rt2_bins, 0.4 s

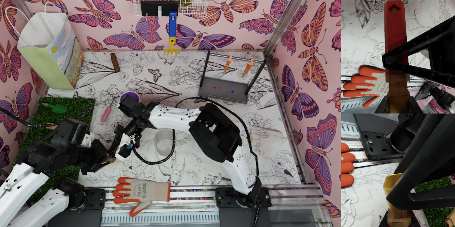R 153 173 98, -56 67 -49, 37 73 58, 20. L 116 172 134, 16 -53 -83, 50 -68 53, 24. Camera -93 -21 849, 47 -2 -88, -2 -100 2

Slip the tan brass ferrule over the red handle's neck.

0 131 128 130 130 128 126 255 128 129 124 124 155 126 255
